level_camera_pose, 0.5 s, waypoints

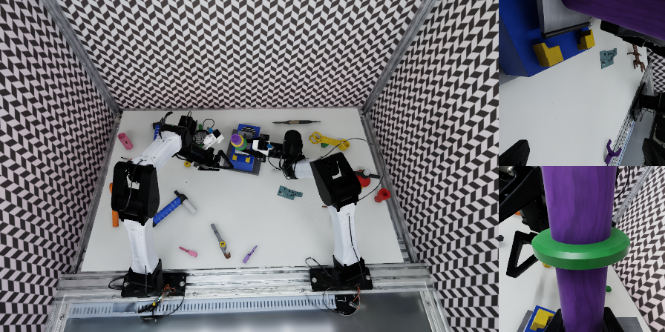R -4 810 544, -99 1 16, 14 -48 87, 30. L -79 828 462, 78 62 -11, 55 -76 -34, 94. Camera 943, 2 87 49, 100 -2 0
R499703386401501516514452587030 L480707366578562489555424466094

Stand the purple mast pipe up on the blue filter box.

R499706383401501517515457589000 L480707366578561489555424465094
